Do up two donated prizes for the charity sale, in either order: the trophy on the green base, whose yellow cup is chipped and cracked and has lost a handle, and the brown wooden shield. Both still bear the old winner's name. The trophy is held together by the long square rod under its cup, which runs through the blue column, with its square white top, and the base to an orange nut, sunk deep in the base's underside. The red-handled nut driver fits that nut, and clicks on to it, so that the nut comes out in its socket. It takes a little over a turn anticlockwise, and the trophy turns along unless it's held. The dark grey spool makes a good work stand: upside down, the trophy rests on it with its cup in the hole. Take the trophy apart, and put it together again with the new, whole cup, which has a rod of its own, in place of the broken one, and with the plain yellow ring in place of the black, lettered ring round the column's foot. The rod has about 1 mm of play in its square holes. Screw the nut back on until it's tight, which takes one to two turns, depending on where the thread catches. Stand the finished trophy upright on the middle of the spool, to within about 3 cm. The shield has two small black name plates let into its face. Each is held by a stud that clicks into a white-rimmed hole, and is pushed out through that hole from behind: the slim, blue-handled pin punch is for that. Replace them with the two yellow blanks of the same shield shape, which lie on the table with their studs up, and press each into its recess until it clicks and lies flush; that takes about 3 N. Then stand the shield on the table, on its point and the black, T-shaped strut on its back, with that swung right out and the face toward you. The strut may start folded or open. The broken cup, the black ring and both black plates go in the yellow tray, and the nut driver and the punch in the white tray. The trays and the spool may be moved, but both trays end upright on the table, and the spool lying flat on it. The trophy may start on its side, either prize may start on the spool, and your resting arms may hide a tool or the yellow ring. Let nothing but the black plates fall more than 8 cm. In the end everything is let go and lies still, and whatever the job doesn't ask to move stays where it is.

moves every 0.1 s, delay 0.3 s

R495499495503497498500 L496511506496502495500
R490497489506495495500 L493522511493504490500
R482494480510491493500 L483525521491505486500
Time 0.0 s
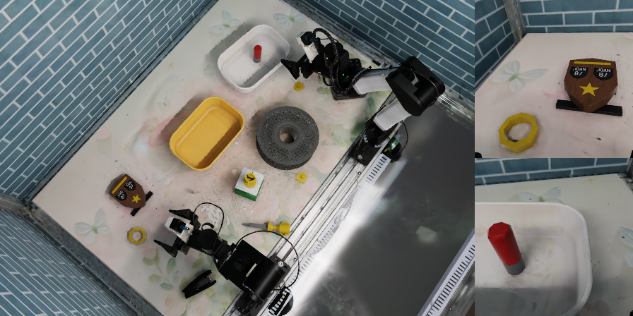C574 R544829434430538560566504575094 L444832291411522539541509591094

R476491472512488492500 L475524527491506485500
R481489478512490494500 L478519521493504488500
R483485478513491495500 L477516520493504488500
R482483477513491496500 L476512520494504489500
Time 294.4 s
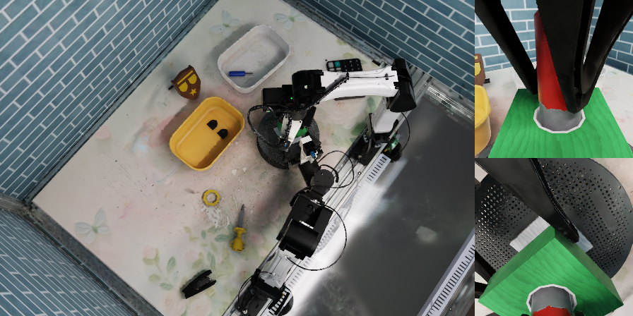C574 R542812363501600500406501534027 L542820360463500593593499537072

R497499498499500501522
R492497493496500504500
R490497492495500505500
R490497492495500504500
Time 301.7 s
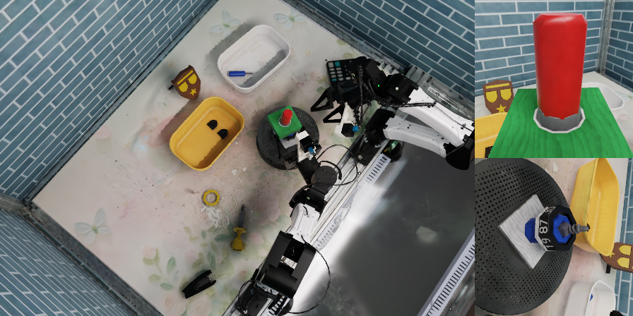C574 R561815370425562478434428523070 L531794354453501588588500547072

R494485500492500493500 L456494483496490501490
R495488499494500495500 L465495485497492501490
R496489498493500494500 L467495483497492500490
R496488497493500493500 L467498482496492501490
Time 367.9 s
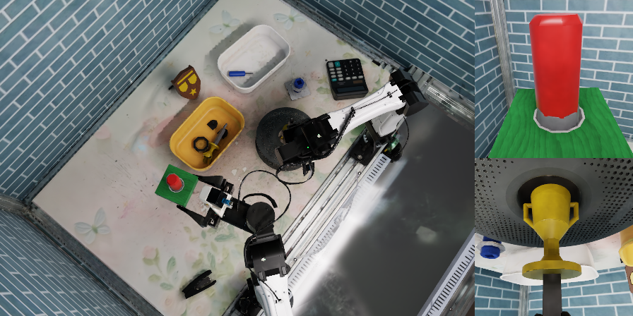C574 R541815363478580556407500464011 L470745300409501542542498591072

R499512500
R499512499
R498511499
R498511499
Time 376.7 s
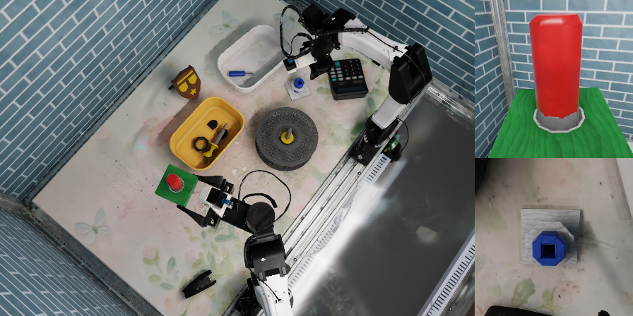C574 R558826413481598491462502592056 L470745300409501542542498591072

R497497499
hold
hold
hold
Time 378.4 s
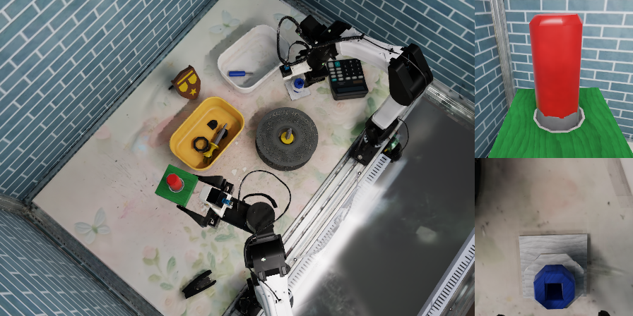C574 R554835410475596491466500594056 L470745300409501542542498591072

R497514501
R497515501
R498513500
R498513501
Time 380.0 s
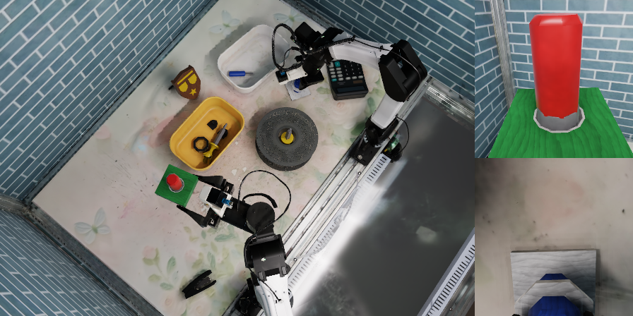C574 R552843410477597490466502594031 L470745300409501542542498591072

R499498501501500500470
R499498502
R499498502
R499499502
R499499502
R499499502
R500499501
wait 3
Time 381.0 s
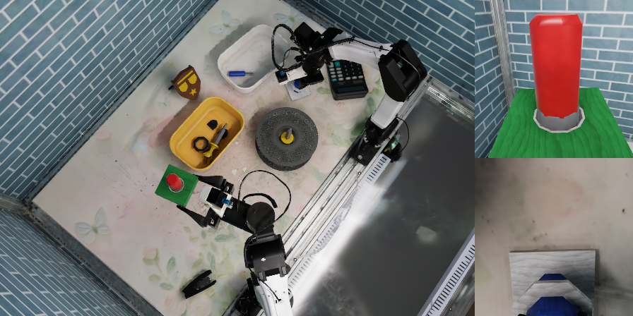C574 R552843410477597490466501594031 L470745300409501542542498591072

R504491496498500498490
R509482491496501496490
R507467489495502496490
R505456487495502496490
R497446479497503497490
R492441471497504498490
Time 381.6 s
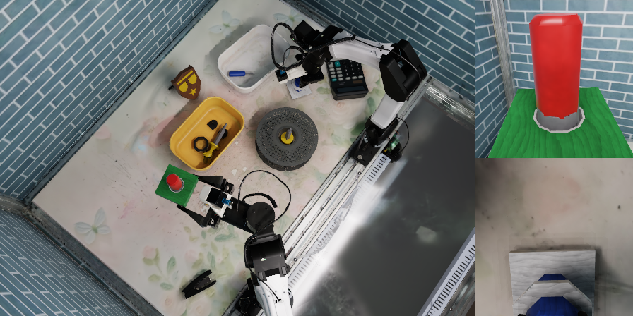C574 R553839410479597490466503594031 L470745300409501542542498591072

R491443460497505498490
R493446455497505498490
R496451450497506498490
R498454448497506498490
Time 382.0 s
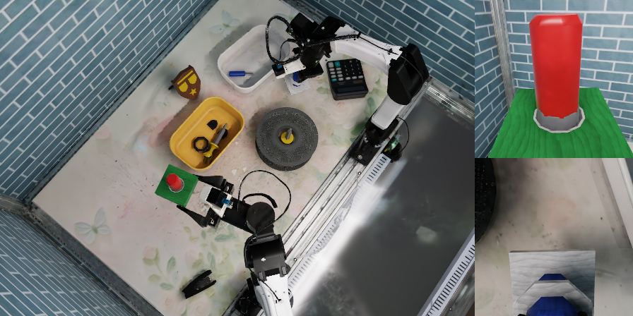C574 R548824407479597492466501594031 L470745300409501542542498591072

R501457446498506500490
R502459445498505501490
R505466449498504502490
R506471454497504502490
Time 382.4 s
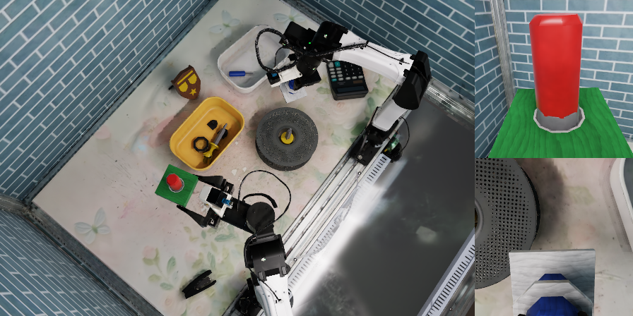C574 R543807389479597492465500594031 L470745300409501542542498591072

R508480465497505502490
R510485468497504501490
R511488471498504501490
R510490475498503501490
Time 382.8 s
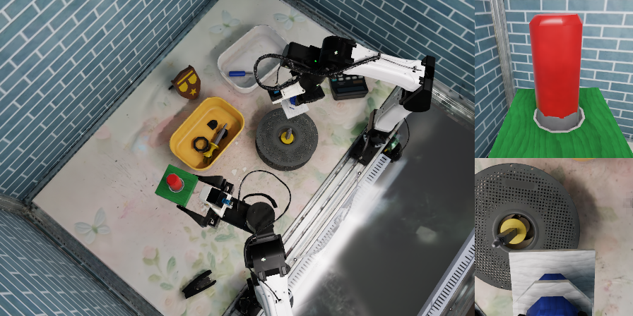C574 R543797373477597492463499593031 L470745300409501542542498591072

R509497480498503501490
R508502485498502500490
R506506488
R504510493
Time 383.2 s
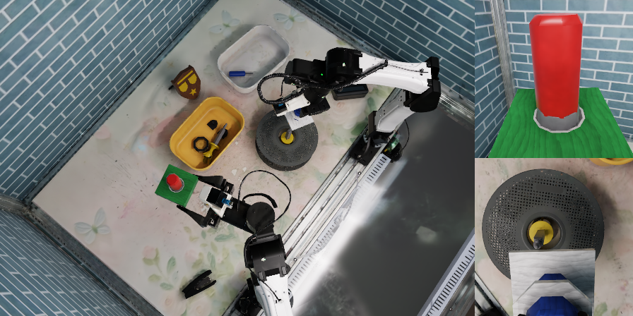C574 R545795365477597492462499593031 L470745300409501542542498591072

R502510496
R500507497
R499506497498501502490
R498507497498501503490
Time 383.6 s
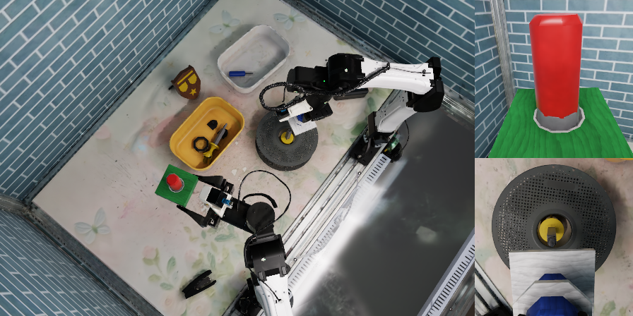C574 R547797363479597491462500593031 L470745300409501542542498591072

R499507497498501502490
R499506497498501503490
R498506497498501503490
R498505497498501503490
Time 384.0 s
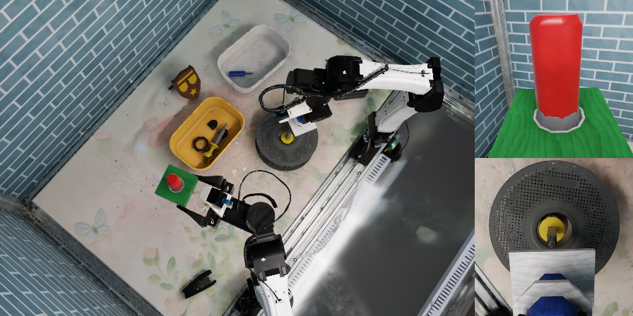C574 R548800363480598492463500593031 L470745300409501542542498591072

R498502497498501503490
R498500497498501503490
R499500497498501502490
R500500497
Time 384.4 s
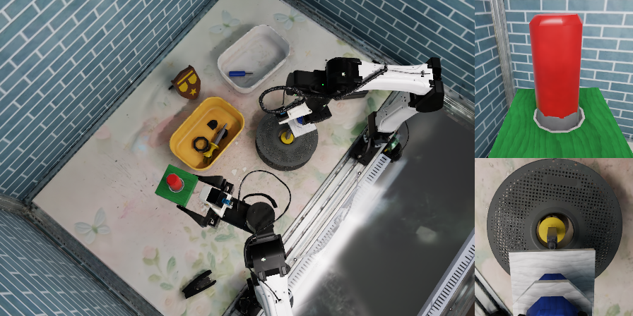C574 R547802363479597492463500593031 L470745300409501542542498591072

R500500497
R500500497
R500500497
R499500497
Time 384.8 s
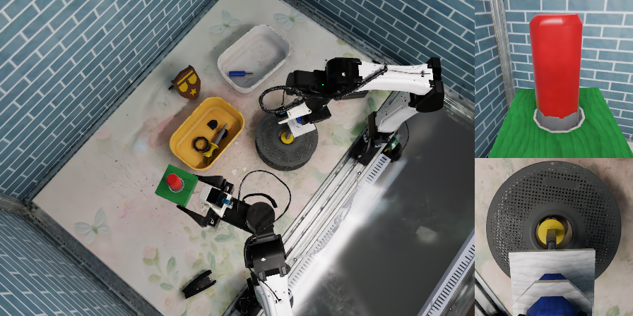C574 R547802363478597492463500593031 L470745300409501542542498591072

R499501498
hold
hold
hold
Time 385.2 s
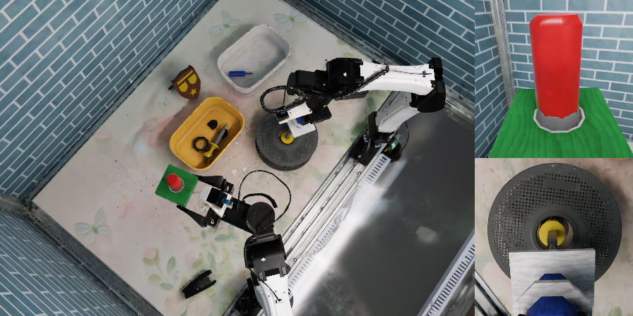C574 R547801363477597491464500593031 L470745300409501542542498591072

hold
hold
R493499498
R486498496
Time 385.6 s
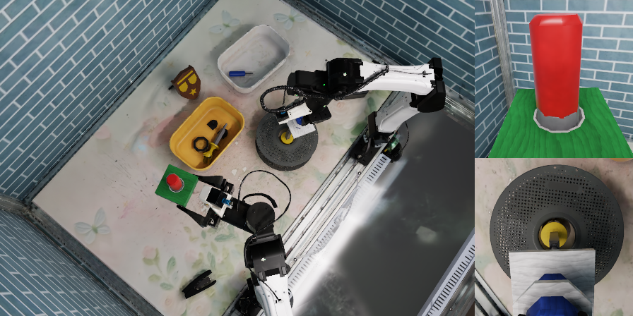C574 R547801362477597490464501593031 L470745300409501542542498591072

R485498496
R483500497500499501490
R484502498
R484502498
R487504498
R490505499
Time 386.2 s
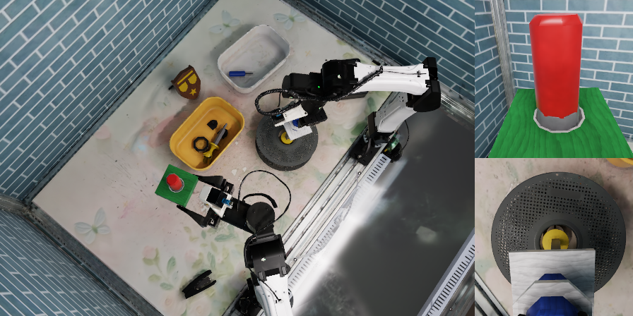C574 R544802361478597490463501593031 L470745300409501542542498591072

R493505499
R495508500
R497509500
R497508500
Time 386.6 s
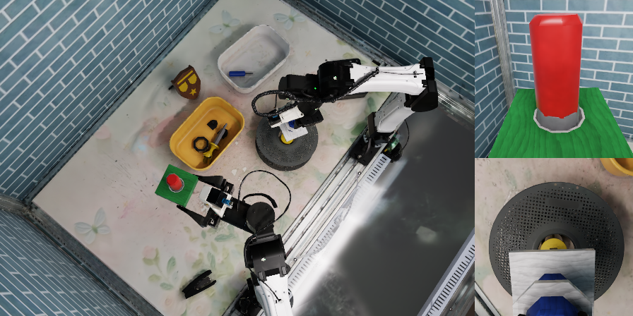C574 R541803360476597489462501593031 L470745300409501542542498591072

R497506500
R497503500
R498502500
R498502500
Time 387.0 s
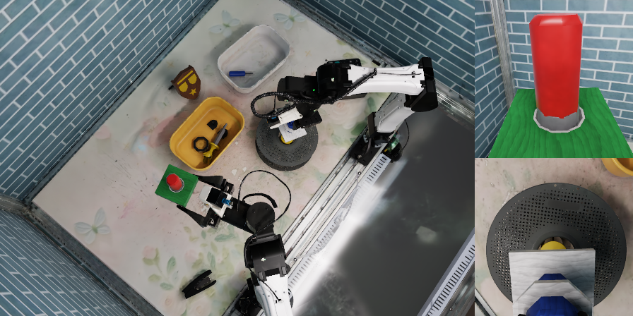C574 R541806360477597489462501593031 L470745300409501542542498591072

R498502500
R499502500
R499502500
hold
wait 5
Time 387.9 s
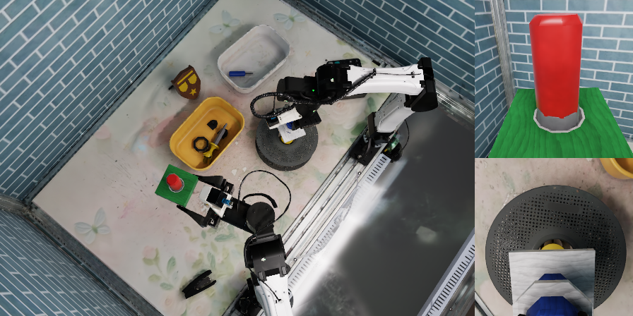C574 R540806360476597489463501593031 L470745300409501542542498591072

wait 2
R500501501
R500503501
R500505501
R500505501
R500505501
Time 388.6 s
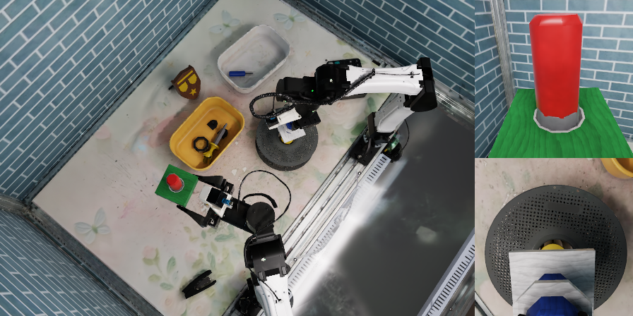C574 R540806360477597489463501593031 L470745300409501542542498591072

R500506501
R500507501
R500506501
R499505502
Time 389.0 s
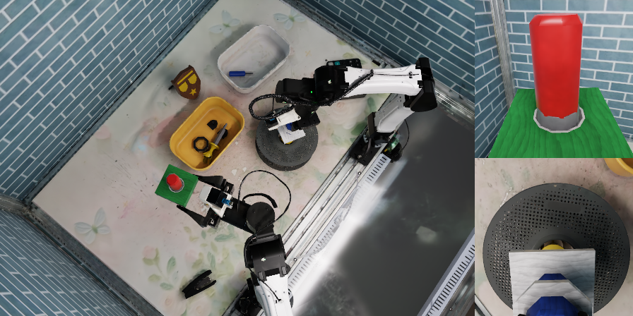C574 R540808360477597489463501593031 L470745300409501542542498591072

R499505502
R499503502
R499503502
R500503502
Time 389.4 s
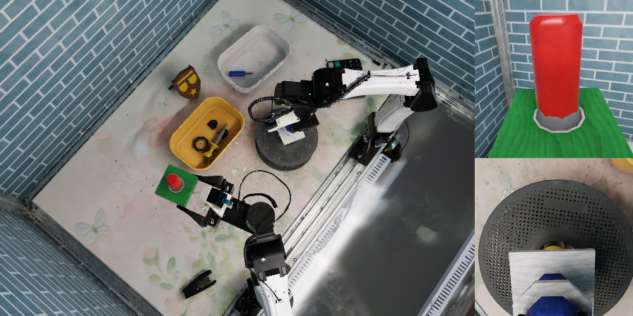C574 R540812360479597489463502593031 L470745300409501542542498591072

R500503502
R500503502
R500503502
R500503502
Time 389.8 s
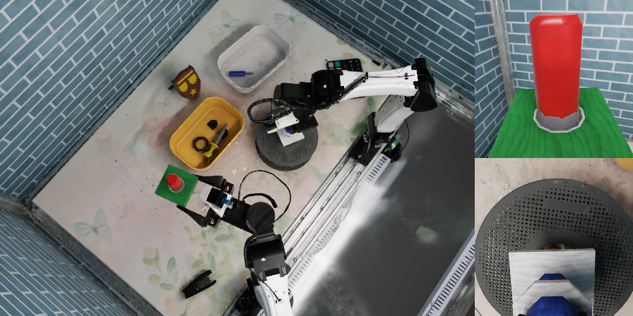C574 R540815360479597489463502593031 L470745300409501542542498591072

R500502502
R499502502500500503490
R500501502
R500502502
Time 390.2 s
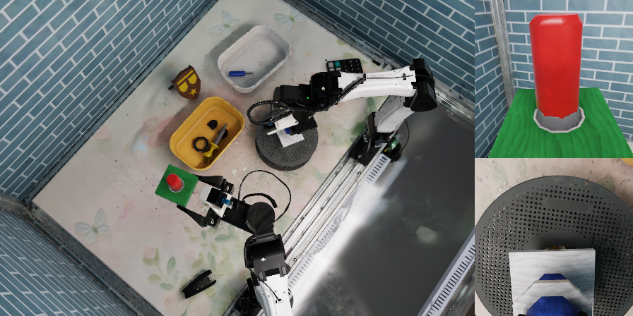C574 R540817360479597489463502593031 L470745300409501542542498591072

R500502502500500503490
R500501502
R500501502
R500501502500500503490
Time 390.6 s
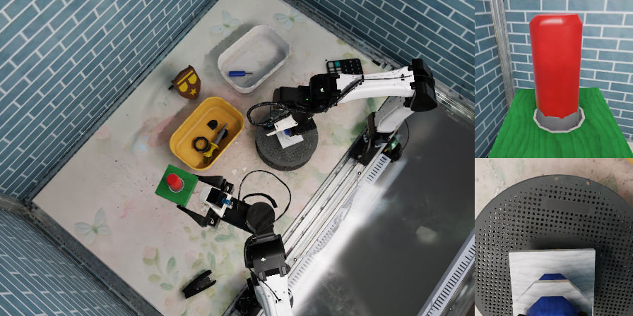C574 R540820360479597489463502593031 L470745300409501542542498591072

R500501502
R500501502
R500501502500500503490
R500501502
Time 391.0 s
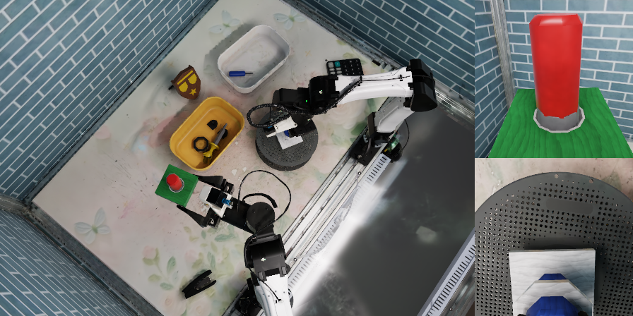C574 R540822360479597489463502593031 L470745300409501542542498591072

R500502501
R500502501
R500501502
R499500502
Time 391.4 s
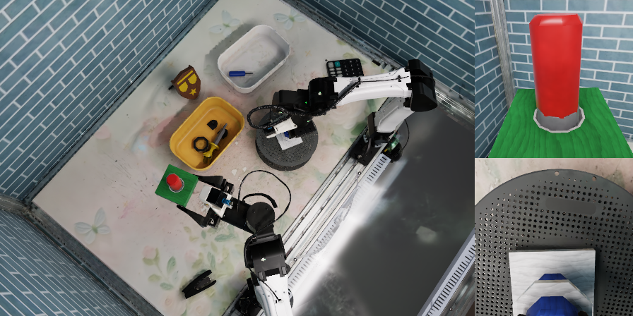C574 R540825360479597489463502593031 L470745300409501542542498591072

R499501502
R499501502
R499501502
R500501502
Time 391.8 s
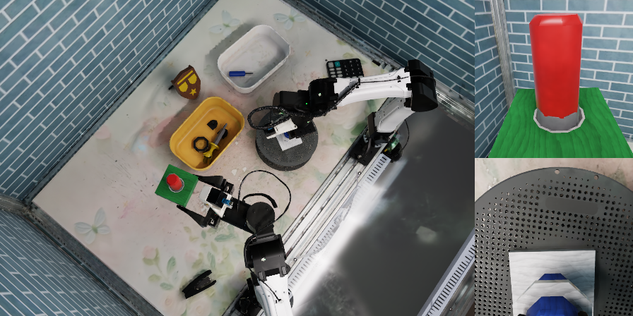C574 R541826360478597489463502593031 L470745300409501542542498591072

R500500500500500500490
hold
hold
hold
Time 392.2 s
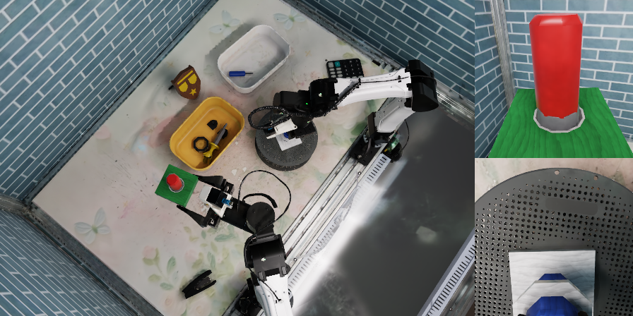C574 R540826360477597489463501593031 L470745300409501542542498591072

R500500501500500500514
R500500501500500500514
R500500500500500500513
hold
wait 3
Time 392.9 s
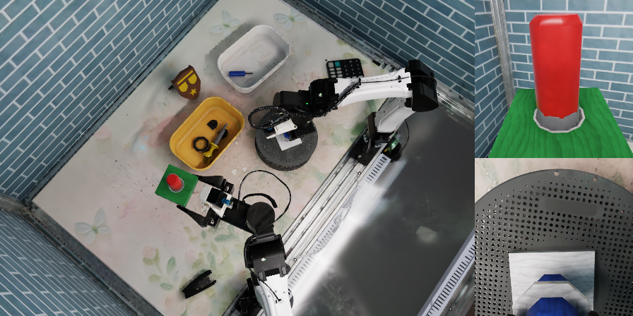C574 R540826360477597489463501593044 L470745300409501542542498591072

hold
R509492502500500497500
R518484503500500494500
R518469503500500495526
R514455504500500498526
R496455499500498502514
R484462495500497504500
R474471490499496503500
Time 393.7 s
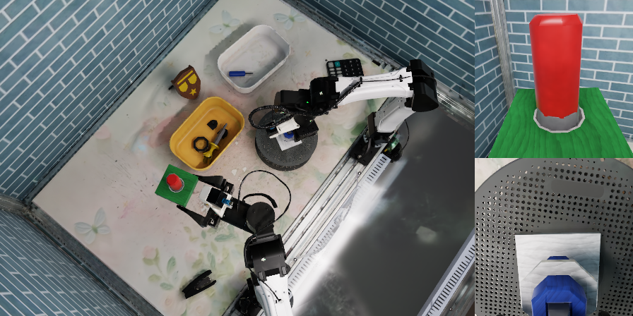C574 R543821361482598490463503593069 L470745300409501542542498591072

R479484491499496501500
R475491487499496501500
R471493485499495502500
R461491481499494503500
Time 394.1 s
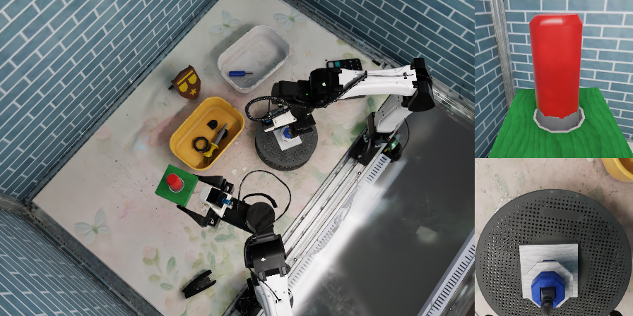C574 R535811360477597489462501592069 L470745300409501542542498591072

R467492484499496503500
R467496482499496503500
R467498480499496504500
R460499477498495505500
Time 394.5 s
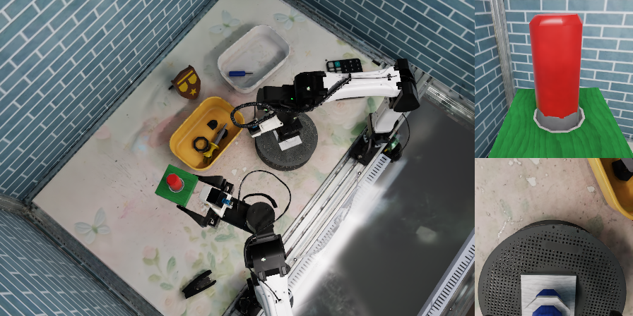C574 R525811355477597488458501591069 L470745300409501542542498591072

R467499481498497504500
R467501480498497504500
R466502477498497504500
R461505472498496505500
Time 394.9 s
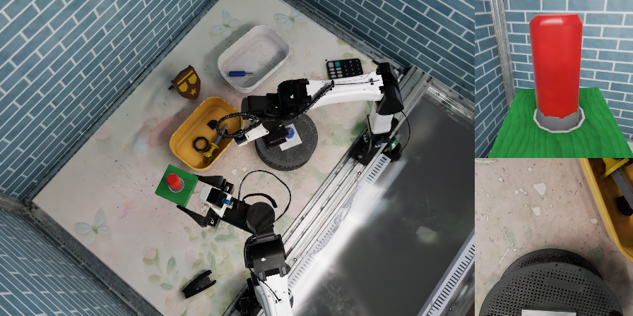C574 R516813350477596487453501588069 L470745300409501542542498591072

R470504477498497504500
R472507477498497504500
R472507475498497504500
R466509470498496504500
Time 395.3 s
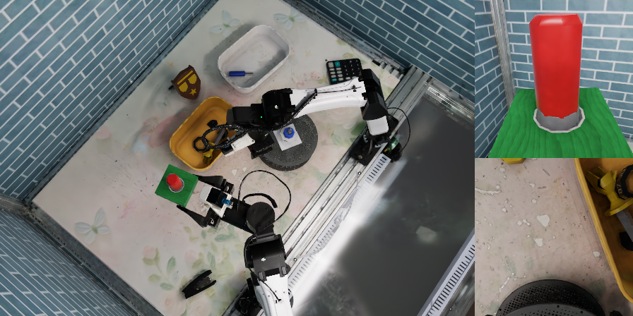C574 R506817343476596485450501586069 L470745300409501542542498591072

R473507476498497503500
R476511476498497503500
R477512475498497503500
R473512471498497504500
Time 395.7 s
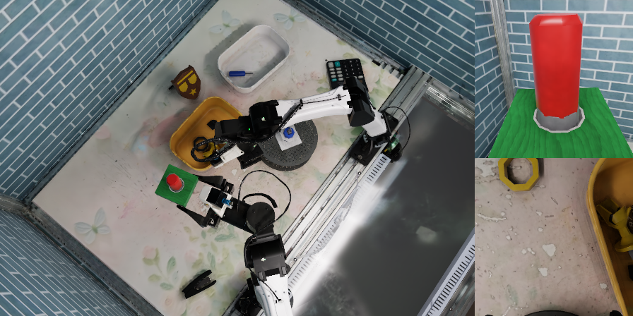C574 R498822336476596484446501584069 L470745300409501542542498591072

R473515469498496504500
R478514472498497503500
R482510477498498503500
R485504483498499504500
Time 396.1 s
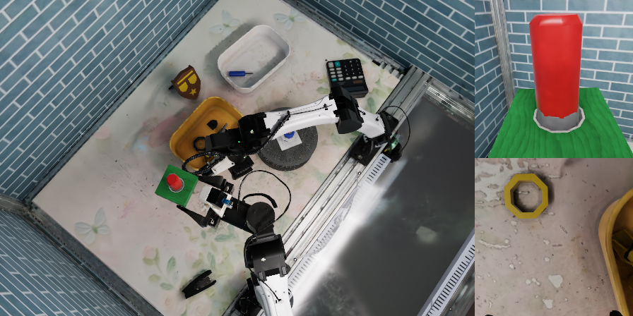C574 R493827331476596483444501583069 L470745300409501542542498591072

R486502485498499504500
R487501486498499504500
R487502486498499503500
R490503487498499503500
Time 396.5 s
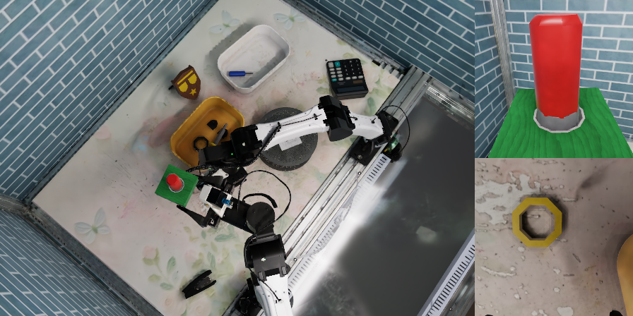C574 R489833325476595482442501581069 L470745300409501542542498591072

R491502487498499502500
R493499489498499502500
R492500489498499502500
R493501489
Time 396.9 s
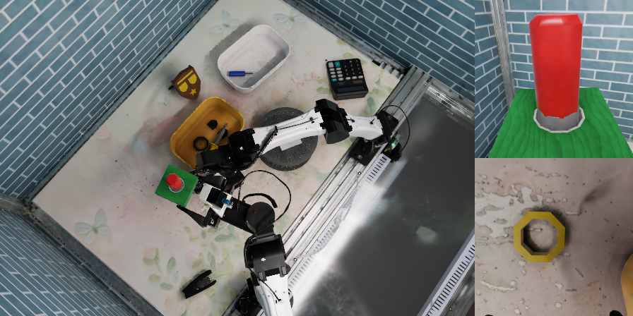C574 R487835322475595481441500581069 L470745300409501542542498591072

R493500489
R495499490
R496497492
R496496493
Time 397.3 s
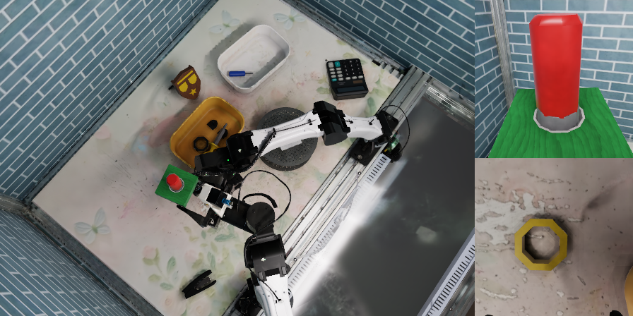C574 R486836321475595481441500580069 L470745300409501542542498591072

R496496493
R496496493
R496497494
R497498495
R498499498
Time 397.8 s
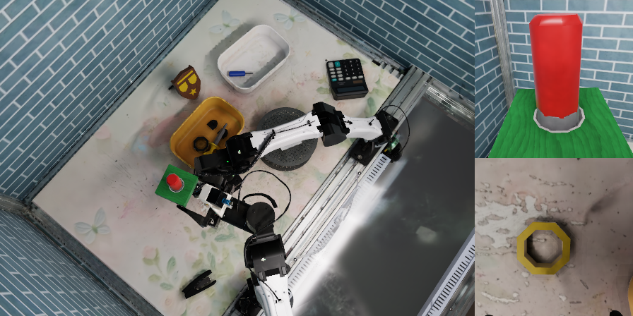C574 R486836320475595481440501580069 L470745300409501542542498591072

hold
hold
hold
hold
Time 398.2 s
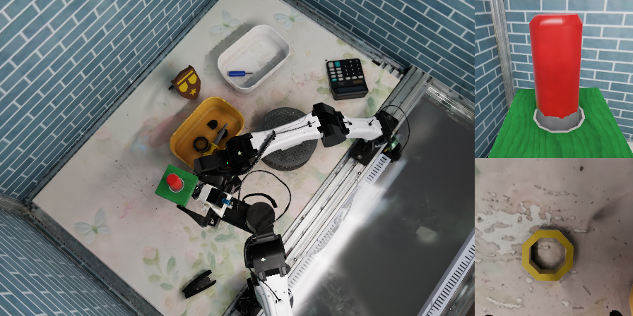C574 R485836319474594479440501580069 L470745300409501542542498591072

R497507498500502501500
R494514494499504502500
R492524492499504501500
R494534491500504500500
R497530495501503499500
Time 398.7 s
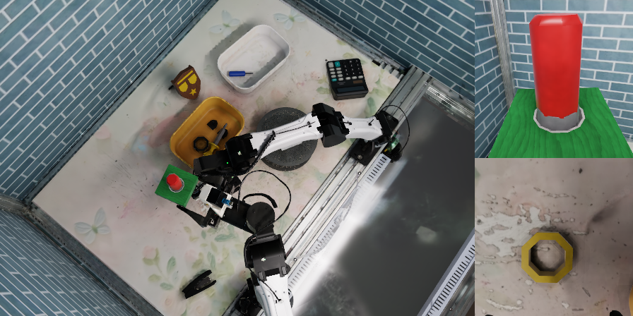C574 R484835318473594479441501581069 L470745300409501542542498591072

R499527498502503498500
R498521500502502499500
R498515501
R497515501
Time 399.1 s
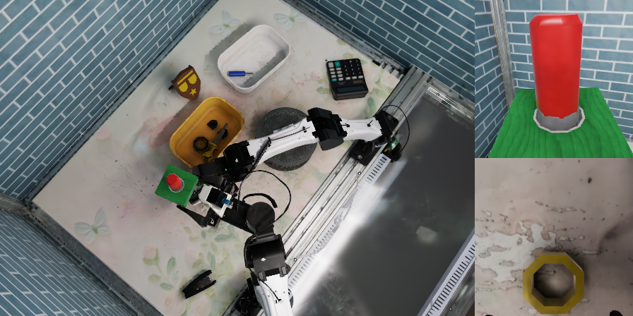C574 R482844315472594478443502582069 L470745300409501542542498591072

R498515501
R498513501
R498512501
R498511501
